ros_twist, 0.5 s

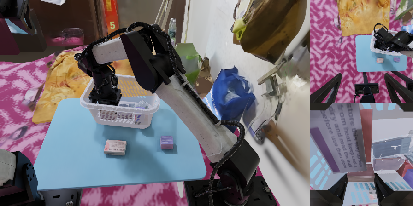R 374 101 49, 2 -1 -100, -23 -97 1, 59. L 273 266 404, 43 -3 -90, -3 -100 1, 94. Camera -166 -11 576, 73 -10 -67, -9 -99 5

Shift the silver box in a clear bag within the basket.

right_twist: {linear: {x: 0.006, y: -0.014, z: 0.087}, angular: {x: 0.02, y: 0.01, z: 0.28}}
right_gripper: {position: 0.071}
left_twist: {linear: {x: 0.000, y: 0.000, z: 0.000}, angular: {x: 0.00, y: 0.00, z: 0.00}}
left_gripper: {position: 0.094}
